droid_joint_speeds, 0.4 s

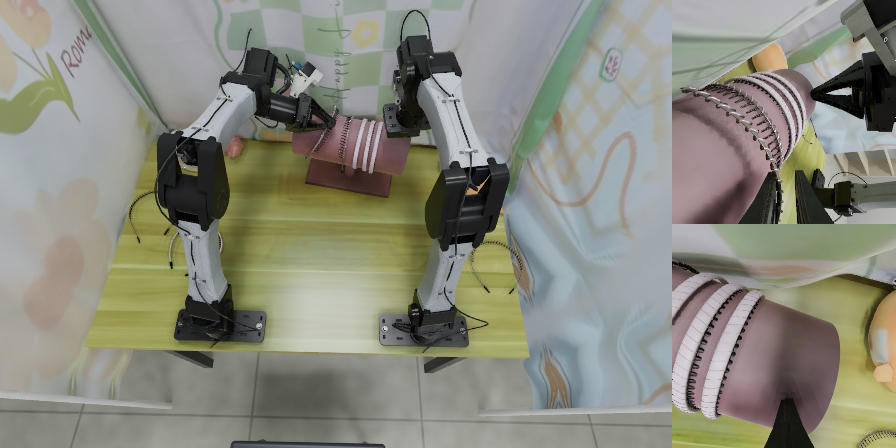R joints 9 108 110 -76 1 0, 405 -169 210, 27 3 -96, 16 -99 1, 0. L joints -11 116 100 -47 64 -2, 419 -4 225, 3 -92 -38, -47 -35 81, 15. Camera -185 -21 885, 46 0 -89, 2 -100 2

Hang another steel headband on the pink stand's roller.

[0.00, 0.00, 0.00, 0.00, 0.00, 0.00, 1.00, 0.00, 0.00, 0.03, -0.04, -0.04, 0.02, 0.83]
